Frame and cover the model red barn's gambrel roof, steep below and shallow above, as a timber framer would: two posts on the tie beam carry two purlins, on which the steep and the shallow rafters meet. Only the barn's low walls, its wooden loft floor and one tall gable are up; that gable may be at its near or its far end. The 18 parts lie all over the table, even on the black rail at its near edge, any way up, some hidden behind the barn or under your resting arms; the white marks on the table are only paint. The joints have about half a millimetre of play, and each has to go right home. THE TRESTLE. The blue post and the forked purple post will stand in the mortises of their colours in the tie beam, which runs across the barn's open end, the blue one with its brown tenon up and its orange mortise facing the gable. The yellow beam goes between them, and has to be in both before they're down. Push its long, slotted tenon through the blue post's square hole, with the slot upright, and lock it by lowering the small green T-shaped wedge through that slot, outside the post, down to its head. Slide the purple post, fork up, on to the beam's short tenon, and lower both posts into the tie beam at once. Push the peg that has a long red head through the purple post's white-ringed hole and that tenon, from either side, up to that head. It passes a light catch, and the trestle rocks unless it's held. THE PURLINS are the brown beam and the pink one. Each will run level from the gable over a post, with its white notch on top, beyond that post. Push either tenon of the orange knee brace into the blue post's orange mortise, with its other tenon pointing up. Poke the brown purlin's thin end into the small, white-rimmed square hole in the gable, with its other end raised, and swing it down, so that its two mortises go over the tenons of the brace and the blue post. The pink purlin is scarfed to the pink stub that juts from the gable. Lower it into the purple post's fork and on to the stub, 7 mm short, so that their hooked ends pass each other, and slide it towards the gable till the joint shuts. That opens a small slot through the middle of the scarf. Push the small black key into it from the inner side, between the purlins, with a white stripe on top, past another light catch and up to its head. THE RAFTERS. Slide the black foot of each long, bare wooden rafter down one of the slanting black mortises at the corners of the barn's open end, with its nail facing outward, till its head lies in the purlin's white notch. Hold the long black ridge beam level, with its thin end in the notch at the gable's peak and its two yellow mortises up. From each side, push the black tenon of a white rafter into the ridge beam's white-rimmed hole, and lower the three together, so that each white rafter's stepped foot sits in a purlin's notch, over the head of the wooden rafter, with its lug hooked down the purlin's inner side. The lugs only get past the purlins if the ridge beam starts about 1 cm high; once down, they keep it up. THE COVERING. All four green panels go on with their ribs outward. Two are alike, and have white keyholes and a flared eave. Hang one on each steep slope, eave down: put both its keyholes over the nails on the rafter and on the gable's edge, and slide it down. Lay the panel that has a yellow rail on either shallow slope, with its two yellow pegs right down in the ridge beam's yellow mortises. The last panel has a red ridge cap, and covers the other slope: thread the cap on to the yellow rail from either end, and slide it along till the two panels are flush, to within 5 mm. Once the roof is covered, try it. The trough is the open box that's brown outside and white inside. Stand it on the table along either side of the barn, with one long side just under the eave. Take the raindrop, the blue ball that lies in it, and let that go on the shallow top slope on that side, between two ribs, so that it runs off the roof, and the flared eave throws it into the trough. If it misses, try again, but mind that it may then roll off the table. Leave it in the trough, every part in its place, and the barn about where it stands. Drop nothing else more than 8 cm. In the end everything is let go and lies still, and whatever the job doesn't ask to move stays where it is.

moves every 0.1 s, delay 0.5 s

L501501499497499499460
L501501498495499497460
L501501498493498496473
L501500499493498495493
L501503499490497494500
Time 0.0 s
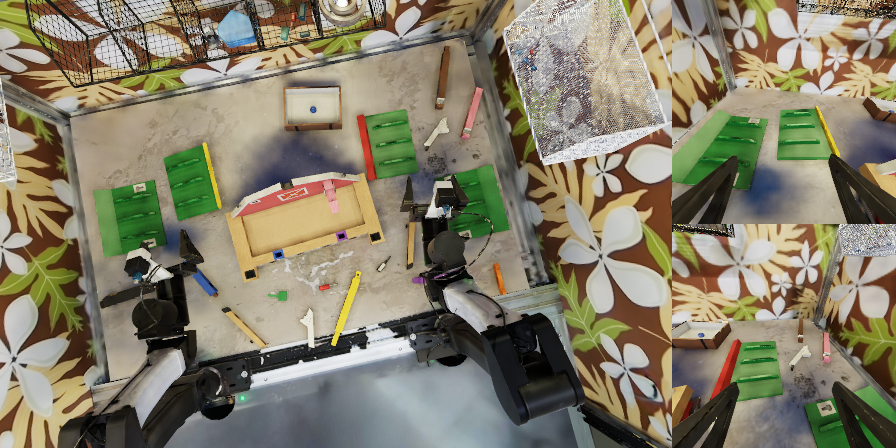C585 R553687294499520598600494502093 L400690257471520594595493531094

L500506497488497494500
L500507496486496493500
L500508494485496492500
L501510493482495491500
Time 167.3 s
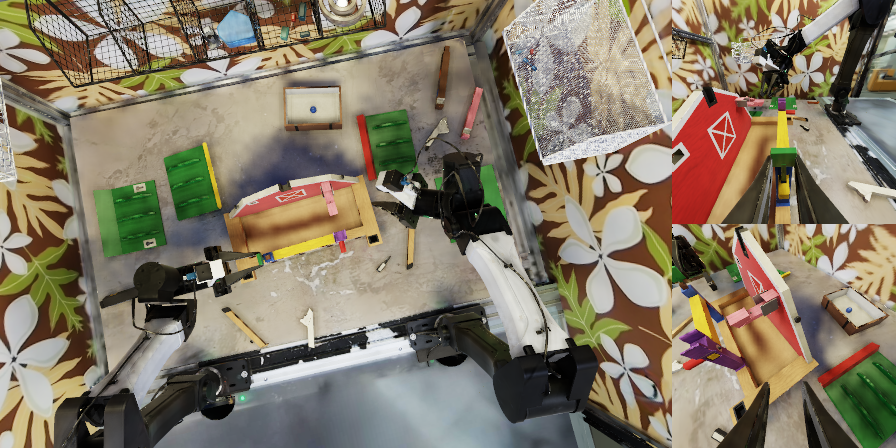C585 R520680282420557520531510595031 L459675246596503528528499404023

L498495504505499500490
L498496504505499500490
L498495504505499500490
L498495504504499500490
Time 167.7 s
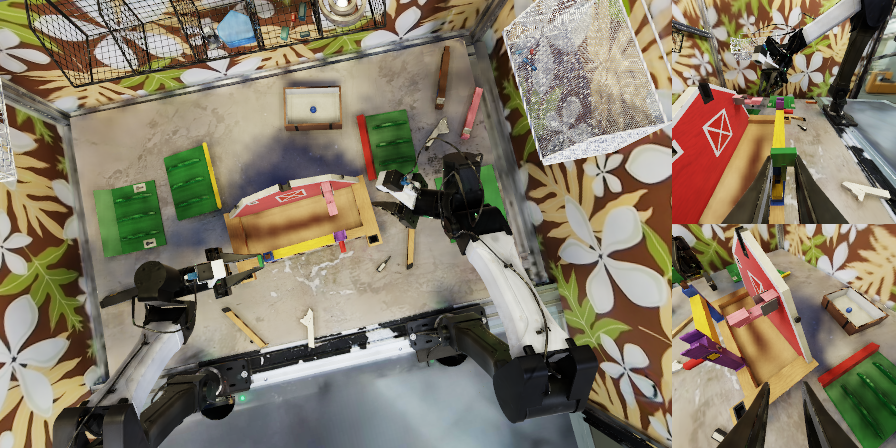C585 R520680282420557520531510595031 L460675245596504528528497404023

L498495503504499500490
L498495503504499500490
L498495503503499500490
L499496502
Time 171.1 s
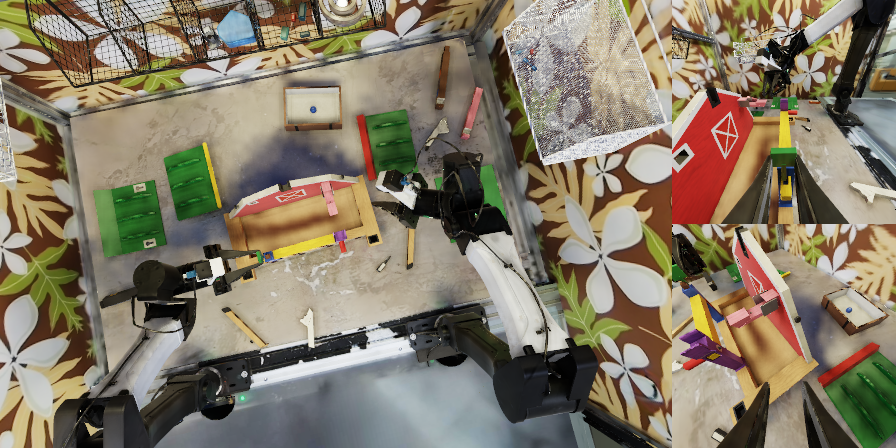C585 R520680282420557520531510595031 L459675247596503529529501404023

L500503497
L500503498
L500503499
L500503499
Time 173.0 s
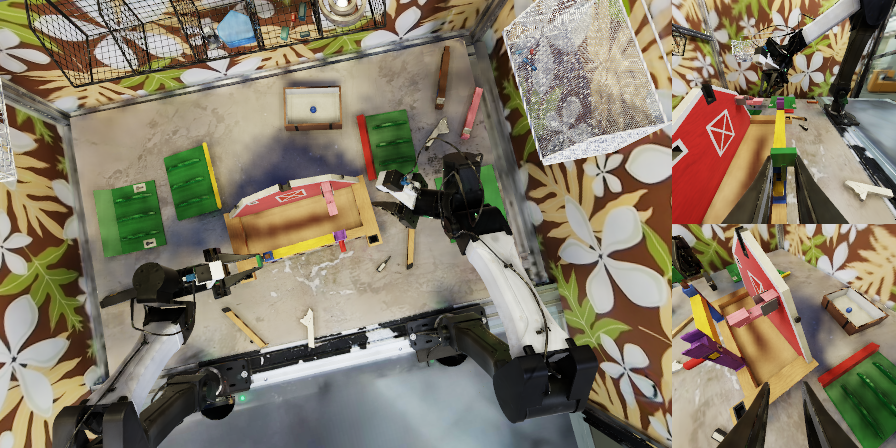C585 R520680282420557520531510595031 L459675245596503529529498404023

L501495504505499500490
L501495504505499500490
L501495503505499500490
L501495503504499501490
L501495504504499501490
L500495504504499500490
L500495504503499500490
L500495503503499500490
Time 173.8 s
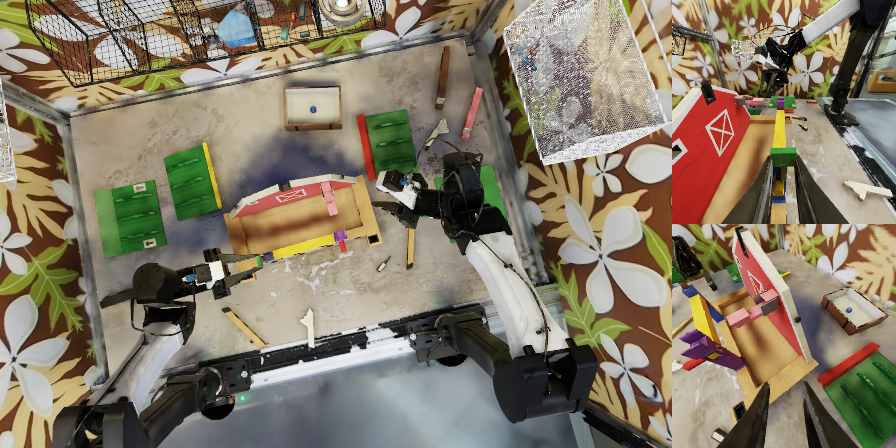C585 R520680282420557520531510595031 L459675245596503529529498404023

L500496502
L500496501
L500497501
L500497500
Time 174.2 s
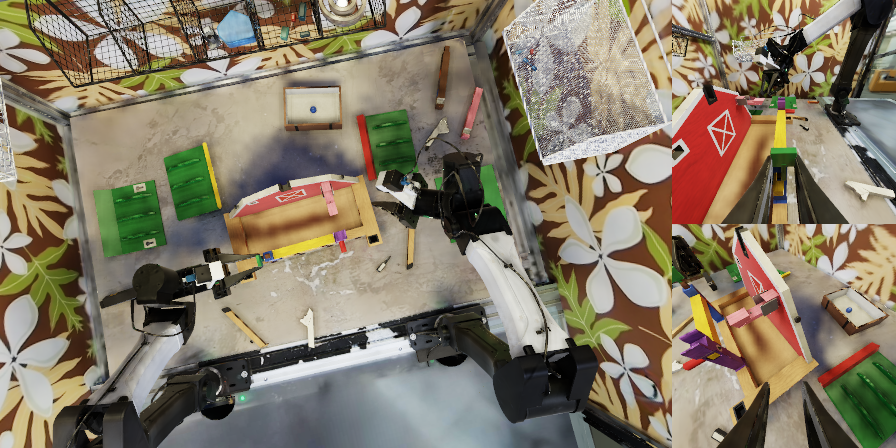C585 R520680282420557520531510595031 L459675246595503530530499405023

L500498500
hold
hold
L501501500501502501490
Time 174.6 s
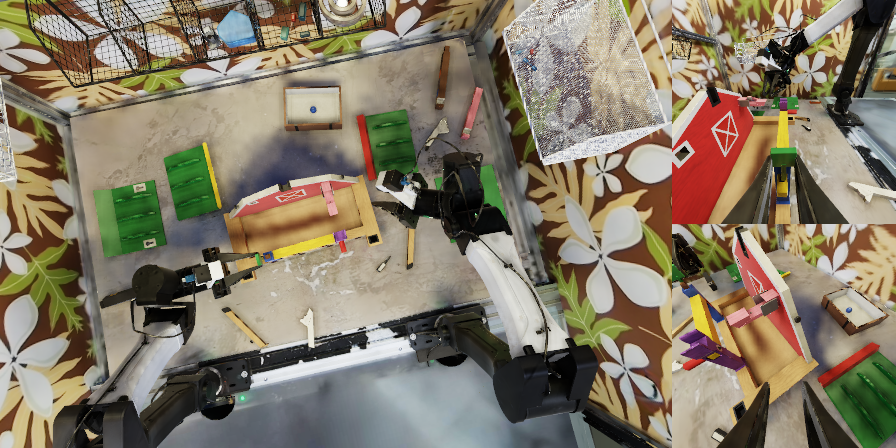C585 R520680282420557520531510595031 L459674246595503531531501405023

L501503501
L501506500
L501509498
L502509497
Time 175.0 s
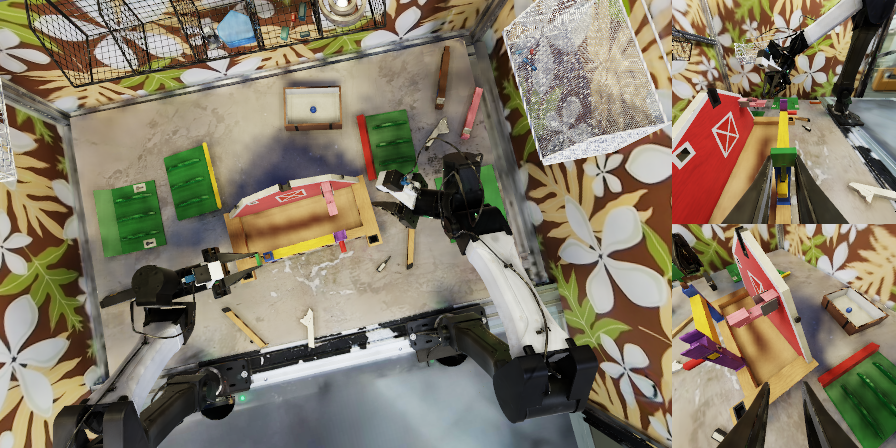C585 R520680282420557520531510595031 L459674246595503531531501405023

L501507497
L501505496
L502504496
L502504496
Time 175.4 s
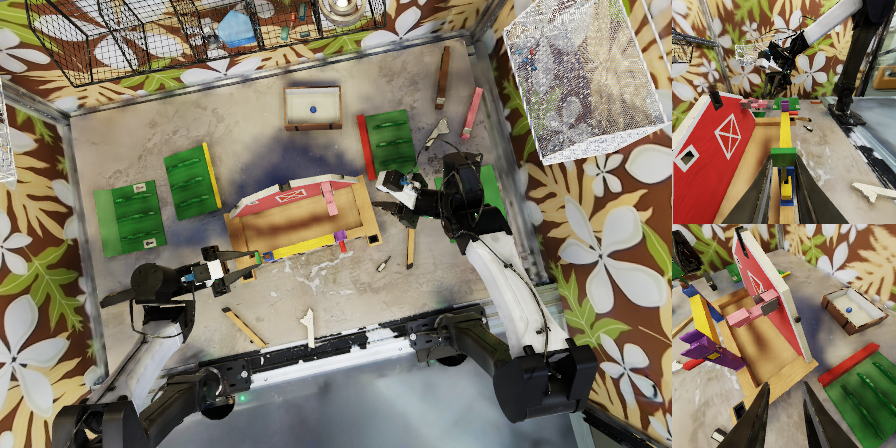C585 R520680282420557520531510595031 L458674247595503531531503405023

L501504496
L501504497
L501504497
L501503498
L501503498
L501503498
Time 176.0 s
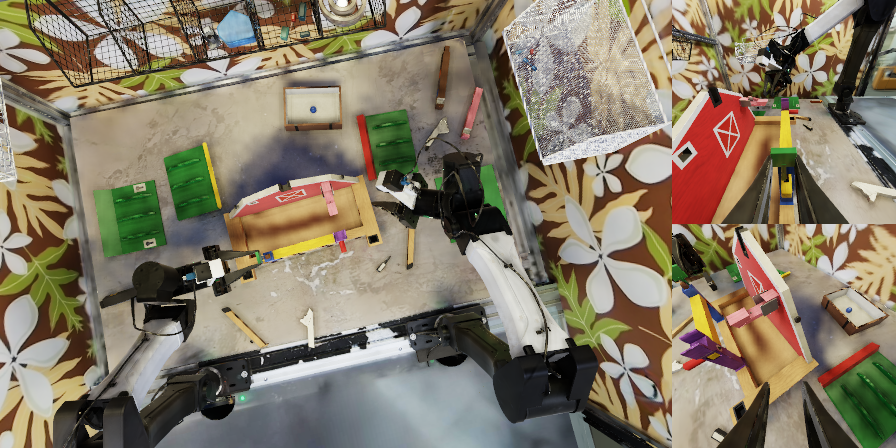C585 R520680282420557520531510595031 L459675247595503530530502405023

L500503498
L500503498
L500503499
L500503499
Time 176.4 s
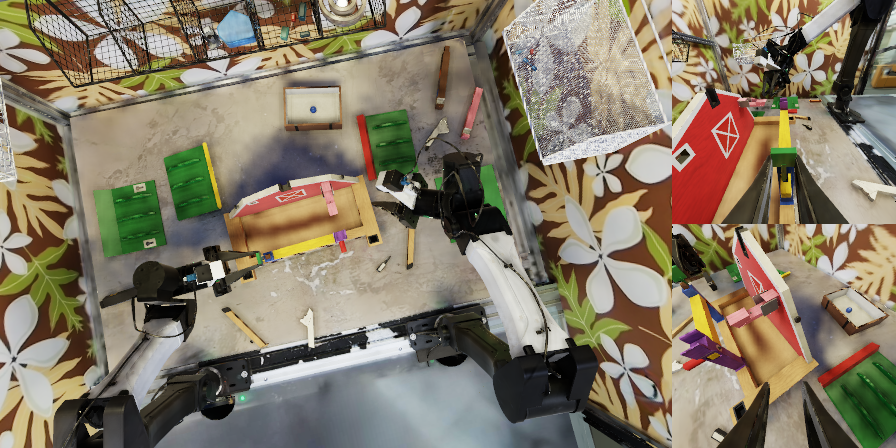C585 R520680282420557520531510595031 L459675247596503529529504404023

L500503499
L500503499
L500503499
L500503499
L500503500
L500503500
L501496499
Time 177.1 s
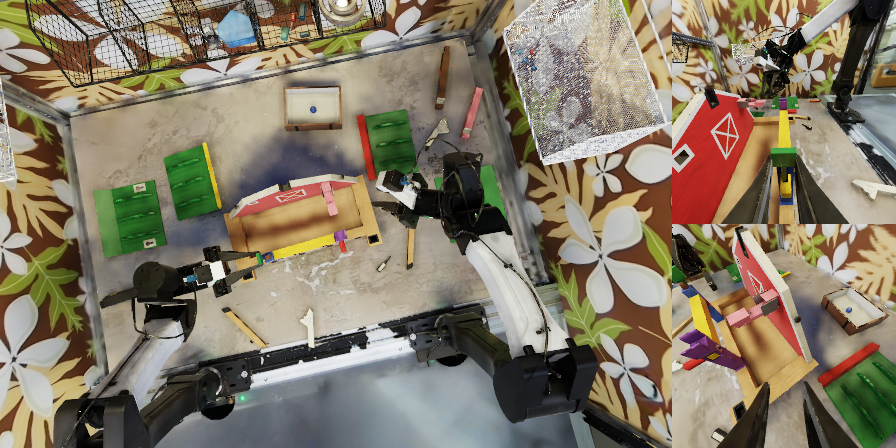C585 R520680282420557520531510595031 L459675247596503529529504404023

L501489498
L501489498
L501490499
L500489501
L499489502504499500490
L499492502504499500490
L499495503505499500490
L499496503505499500490
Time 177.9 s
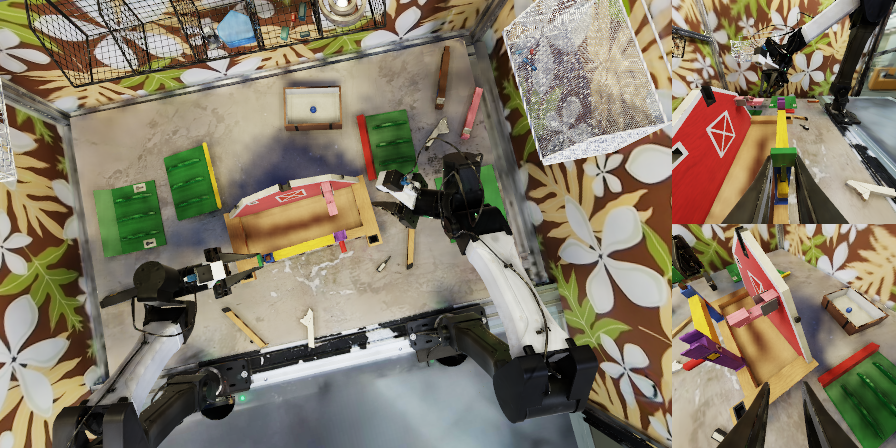C585 R520680282420557520531510595031 L459675246596504529529500404023

L499496503506500501490
L499497503505500501490
L499497503505499501490
L499496504505499500490
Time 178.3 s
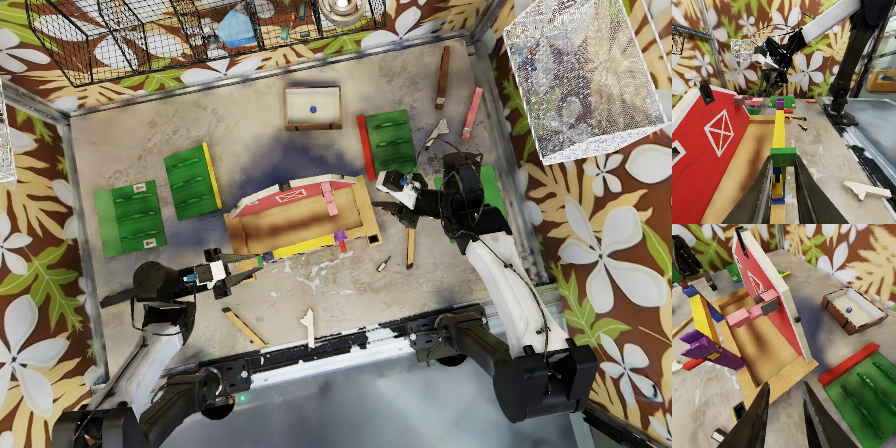C585 R520680282420557520531510595031 L459675245596504529529498404023

L499495504506499500490
L499496503505500500490
L499498503
L499499502
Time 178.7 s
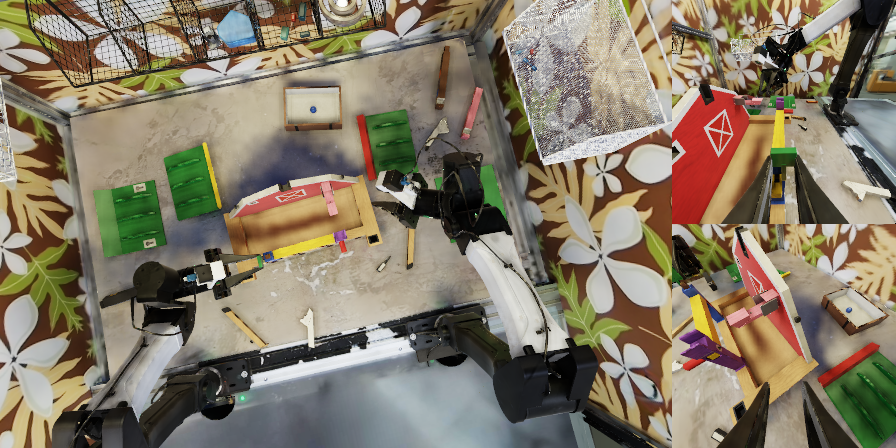C585 R520680282420557520531510595031 L459675245596504529529498404023

L500499502
L500498501
hold
hold
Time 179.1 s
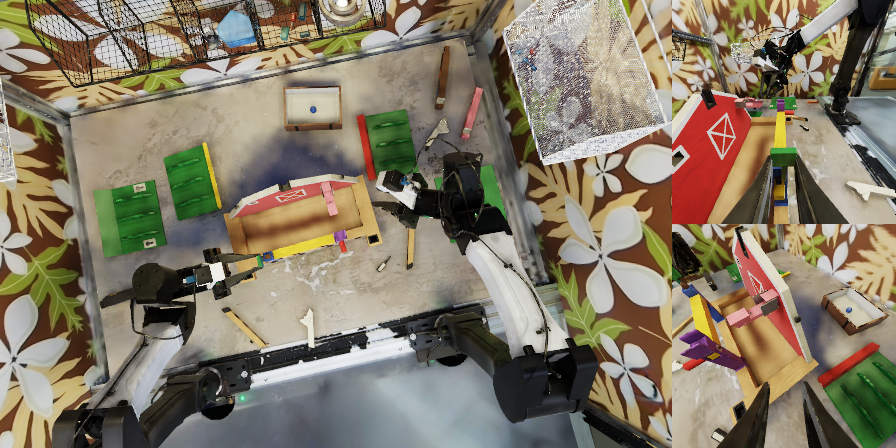C585 R520680282420557520531510595031 L459674245596503529529502404023

L499499502
L498499503
L498502503
L499504501499500501490
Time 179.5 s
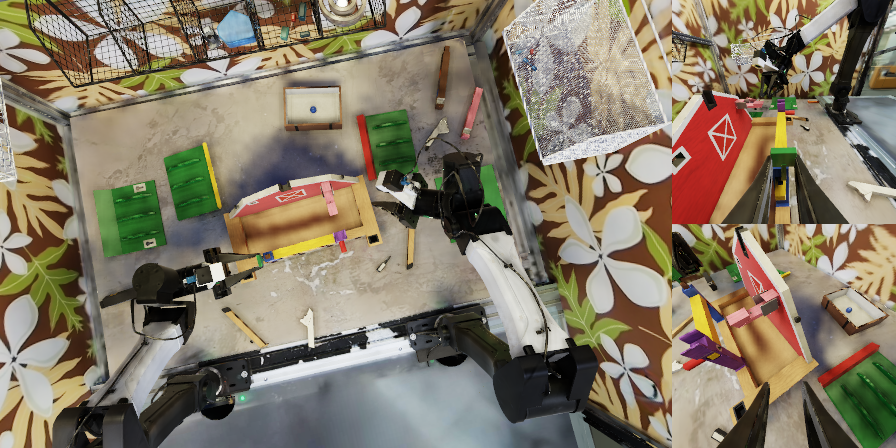C585 R520680282420557520531510595031 L459674246596503529529503404023

L499506500
L499506500
L499505500
L499504500
L499503500
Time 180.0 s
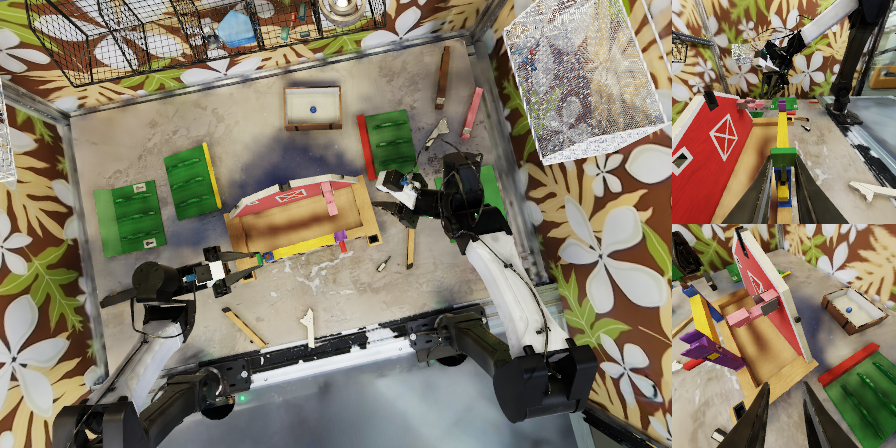C585 R520680282420557520531510595031 L459674246596503529529502404023

L499503500
L499504500
L499503500
L499503500
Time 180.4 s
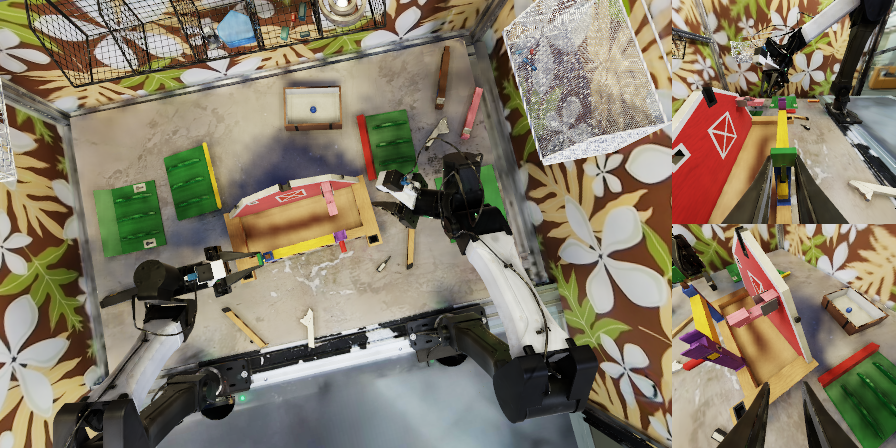C585 R520680282420557520531510595031 L459675246596503529529502404023

L499503500
L499503500
L499503500
L499503500
L499503500
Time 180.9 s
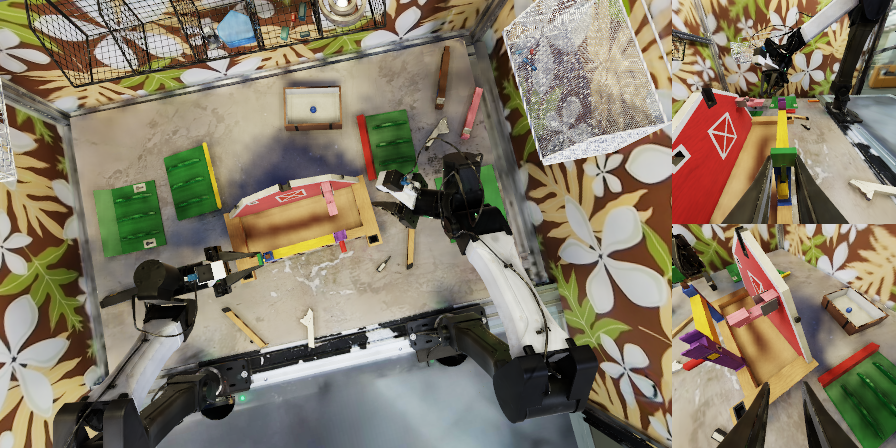C585 R520680282420557520531510595031 L459675246596503528528503404023

L499503500
L499503500
L499503500
L500503500
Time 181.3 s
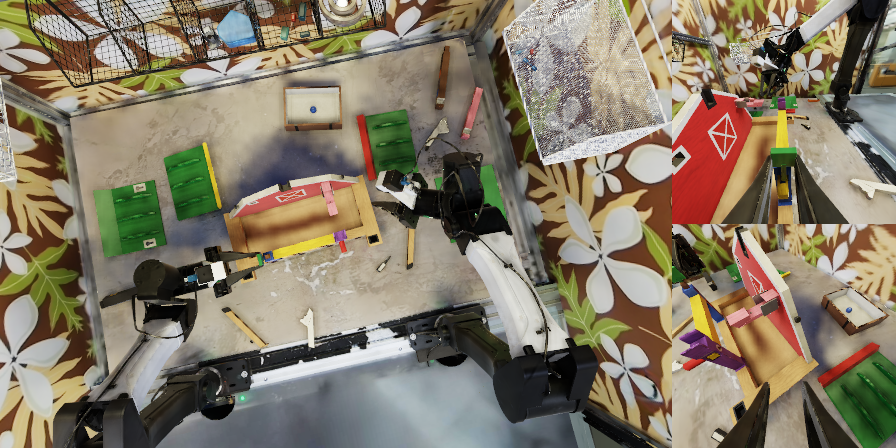C585 R520680282420557520531510595031 L459675246596503528528504404023

L500503500
L500503500
L500501500
L499498501498500499490
L499501501
L499505501
L499504500
L499507501
L499510501498498499490
L499513501497498499490
L499516501496497499490
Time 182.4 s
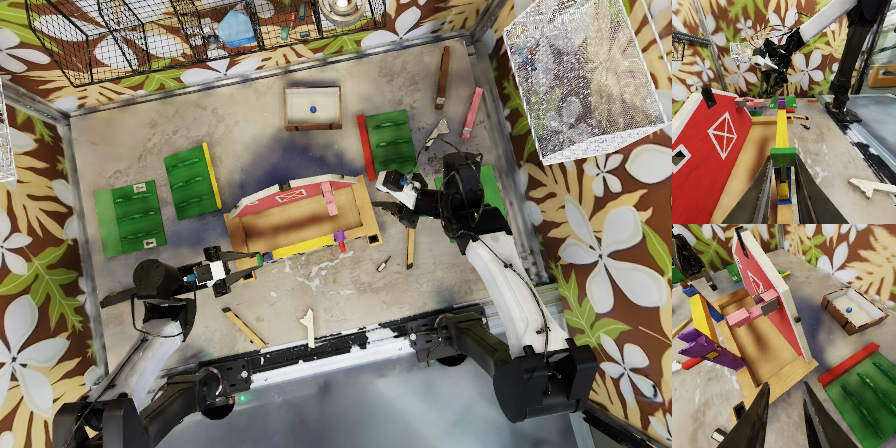C585 R520680282420557520531510595031 L459675246596503527527503404023

L499518500494497500490
L499521500492497500490
L499524501490496500490
L499527501490496500490
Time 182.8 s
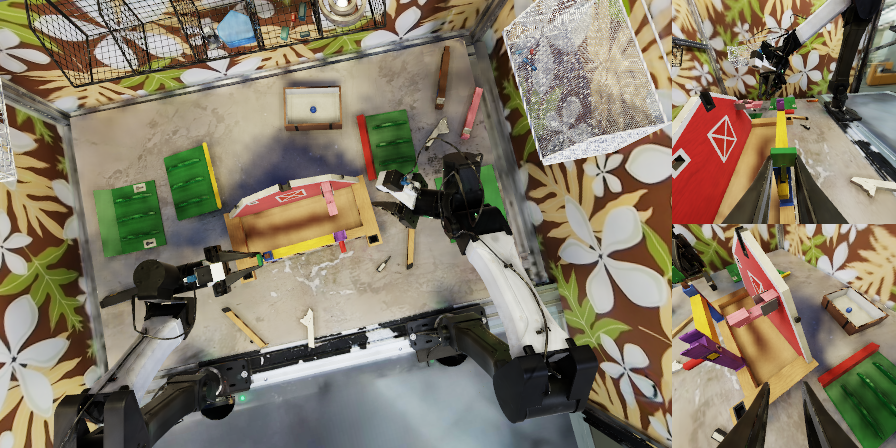C585 R520680282420557520531510595031 L459675246597502526526507404023

L500500500500500500490
L500500500500500500490
hold
hold
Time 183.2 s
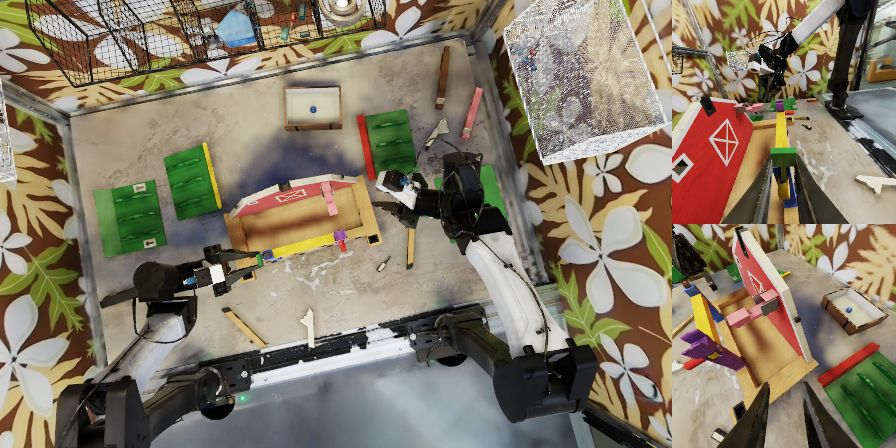C585 R520680282420557520531510595031 L459675246597500525524512404023

hold
L499495503492497500490
L498489505485495500490
L498490505486495500490
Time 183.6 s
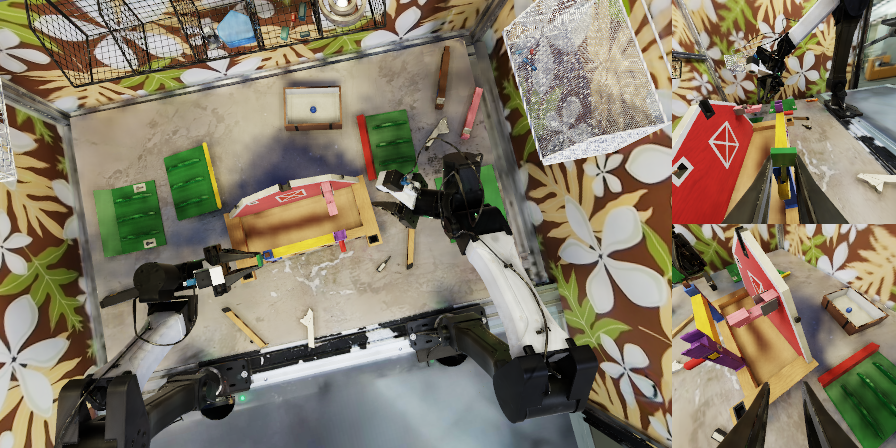C585 R520680282420557520531510595031 L459675246597500523523514404023

L499490503493497500490
L501491502
L501490501
L501493501504500500490
L501495500504500500490
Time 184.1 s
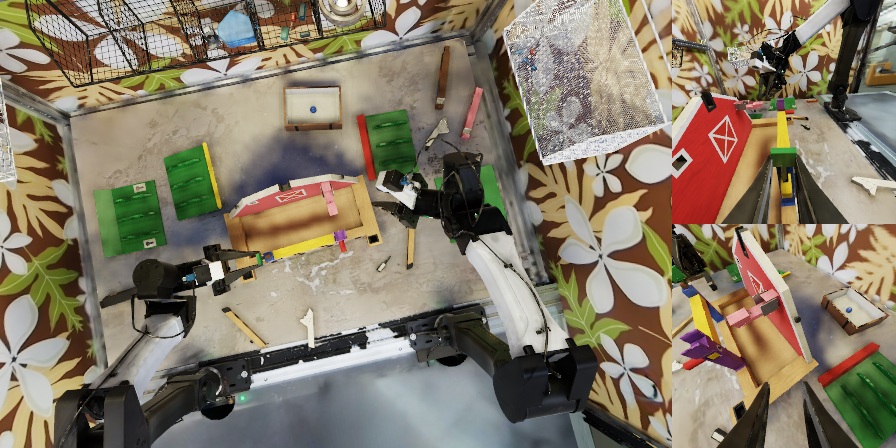C585 R520680282420557520531510595031 L459675247596502526526504404023

L501495500504500500490
L501495500504501500490
L501496500504501500490
L501496500504501500490
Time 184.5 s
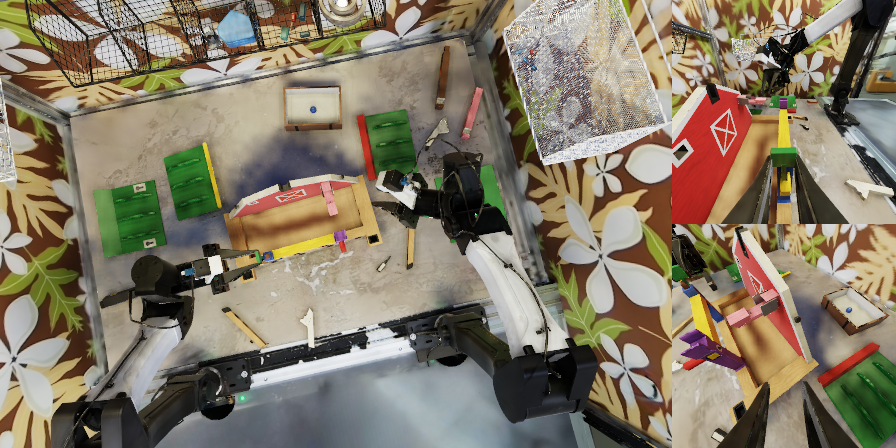C585 R520680282420557520531510595031 L458675247596504528528497404023

L501495500503501500490
L501495500503501500490
L501496500503501500490
L501496500503501500490
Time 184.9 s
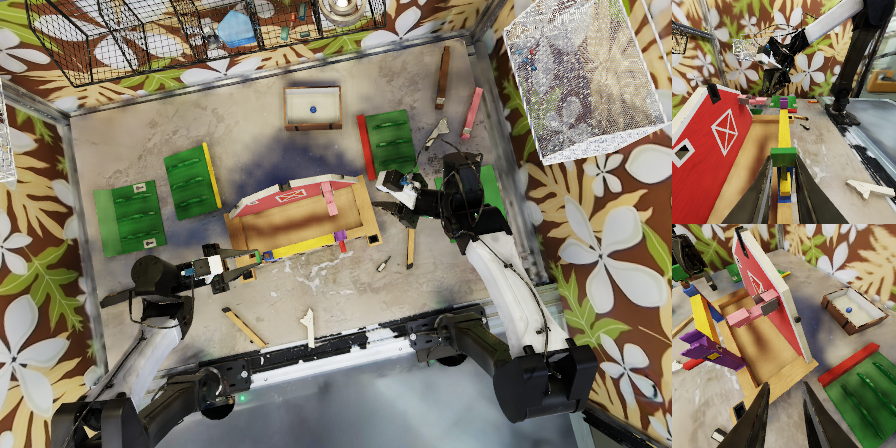C585 R520680282420557520531510595031 L458675248596504528528498404023

L501496500503501500490
L501496500
L501497499
L501497499
L501498499
L501498499
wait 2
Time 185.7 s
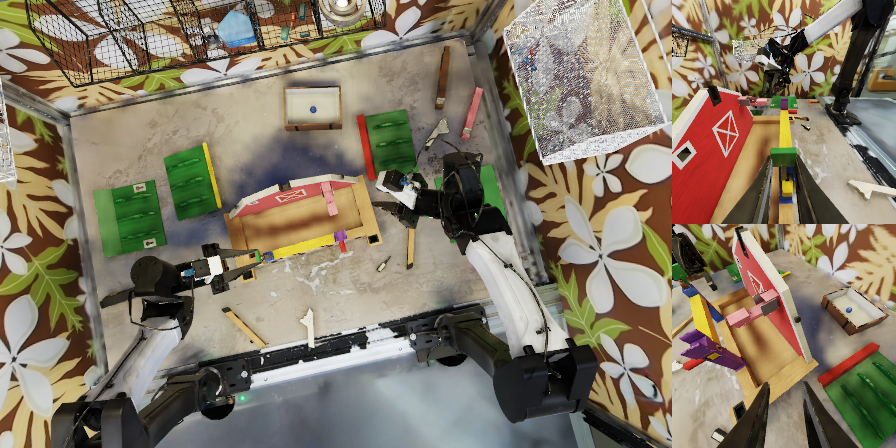C585 R520680282420557520531510595031 L458675248596503528528499404023

hold
L502499497501500500490
L504500495
L503500495502500501490
L503503495
L501506496
L501509496
L501510496
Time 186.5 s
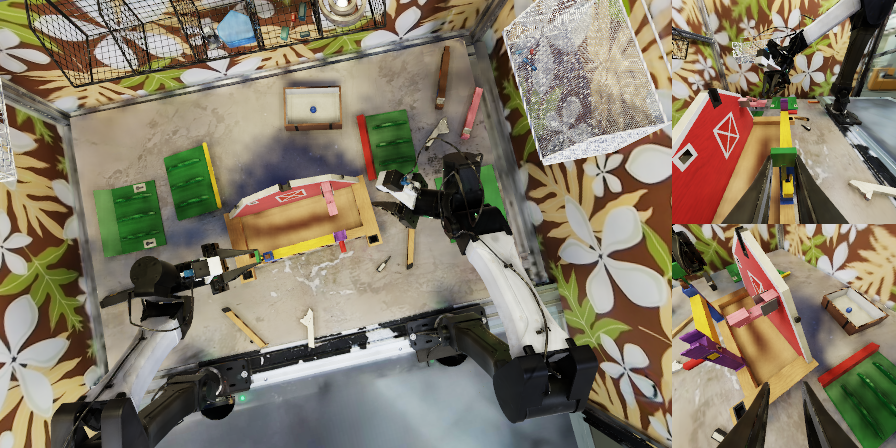C585 R520680282420557520531510595031 L458674248596503528528501404023

L501510496
L501510496
L501510497
L501510497
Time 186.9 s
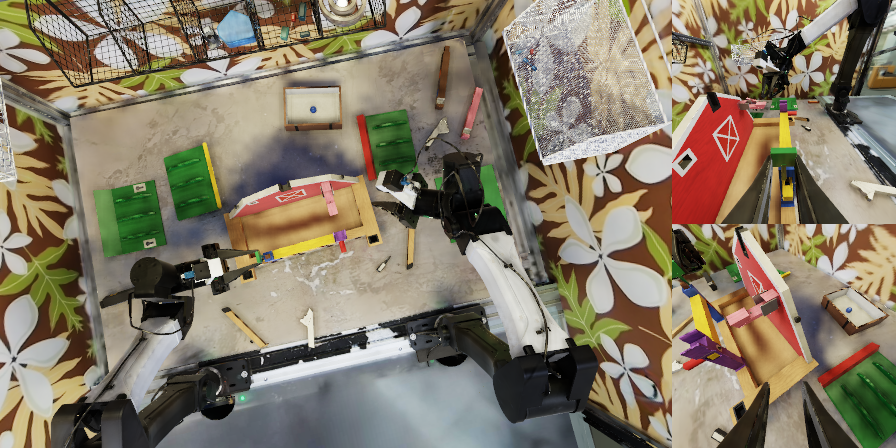C585 R520680282420557520531510595031 L459673247596503528528503404023

L501509498
L501505499
hold
hold
